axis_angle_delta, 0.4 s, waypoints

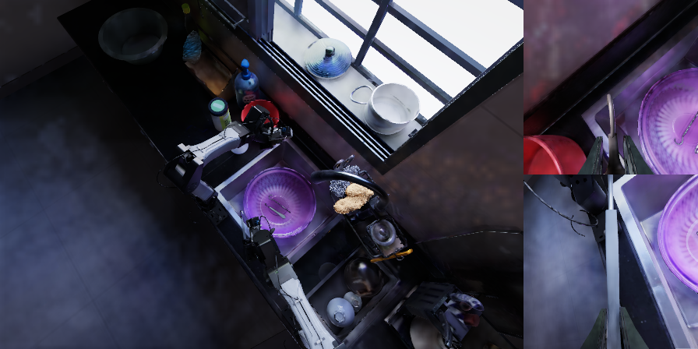R 25 64 144, -16 64 -75, 86 -28 -42, 14. L 389 295 156, 65 -34 -68, -61 -76 -20, 20. Camera 18 -33 1101, 21 26 -94, 77 -64 0

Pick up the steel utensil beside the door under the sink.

right position: 0.9 1.3 0.0; rotation: 0.46 0.72 -0.52 13.6; gripper: 0.7
left position: 2.0 6.3 7.1; rotation: -0.31 -0.77 0.56 13.0; gripper: 1.5
